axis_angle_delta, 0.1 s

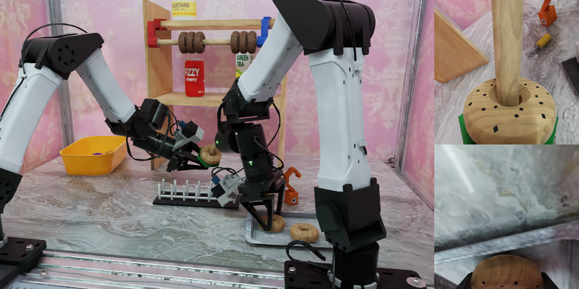R 193 -184 22, -8 -27 -96, 96 -29 0, 55. L 412 -5 65, 18 -90 -40, -86 6 -51, 20. Camera -508 -185 358, 96 15 -25, 16 -99 0

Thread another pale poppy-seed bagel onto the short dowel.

right position: -0.1 0.0 1.2; rotation: -0.43 -0.90 0.06 0.1; gripper: 4.3
left position: 0.0 0.0 0.0; rotation: -0.56 0.30 -0.77 0.1; gripper: 0.8
